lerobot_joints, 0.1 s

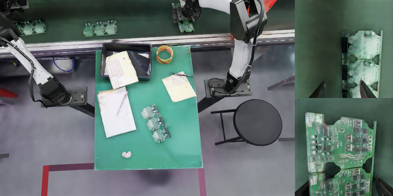R joints 29 116 80 -36 7 16, 401 -212 15, 33 5 -94, 20 -98 2, 92. L joints 33 147 145 -92 20 119, 429 619 65, 13 -31 -94, -99 -10 -10, 49. Camera -237 4 889, 23 0 -97, -6 -100 -1
{"right_j1.pos": 28.6, "right_j2.pos": 116.2, "right_j3.pos": 80.4, "right_j4.pos": -36.1, "right_j5.pos": 6.9, "right_j6.pos": 15.7, "right_grip.pos": 100, "left_j1.pos": 32.7, "left_j2.pos": 147.3, "left_j3.pos": 145.2, "left_j4.pos": -92.3, "left_j5.pos": 19.9, "left_j6.pos": 118.9, "left_grip.pos": 53}

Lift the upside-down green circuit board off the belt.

{"right_j1.pos": 27.8, "right_j2.pos": 116.8, "right_j3.pos": 80.6, "right_j4.pos": -36.0, "right_j5.pos": 6.2, "right_j6.pos": 14.9, "right_grip.pos": 100, "left_j1.pos": 32.7, "left_j2.pos": 148.6, "left_j3.pos": 147.0, "left_j4.pos": -93.7, "left_j5.pos": 19.8, "left_j6.pos": 119.3, "left_grip.pos": 54}
